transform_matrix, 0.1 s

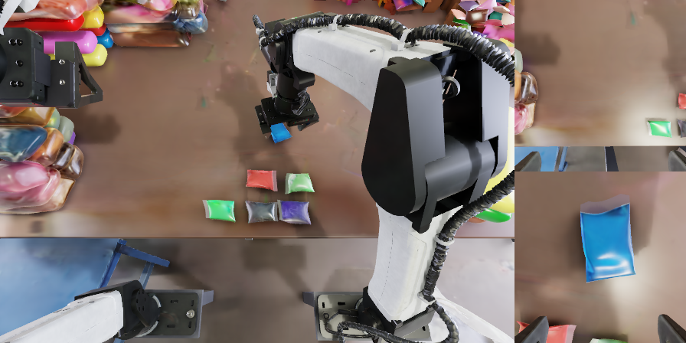R 390 -59 70, 3 1 -100, 27 -96 -1, 81. L 275 260 315, 44 0 -90, 0 -100 0, 93. Camera 55 -1 549, 42 1 -91, 1 -100 0
right matrix: 0.963 0.267 0.026 0.390 0.267 -0.964 0.014 -0.059 0.029 -0.007 -1.000 0.070; gripper: 0.081
left matrix: 0.896 0.000 0.443 0.275 0.001 -1.000 0.000 0.260 0.443 0.000 -0.896 0.315; gripper: 0.093

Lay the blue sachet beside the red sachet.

right matrix: 0.937 0.349 -0.014 0.402 0.349 -0.937 -0.005 -0.061 -0.015 0.000 -1.000 0.073
left matrix: 0.897 0.000 0.443 0.275 0.000 -1.000 -0.001 0.260 0.443 0.001 -0.897 0.315; gripper: 0.094
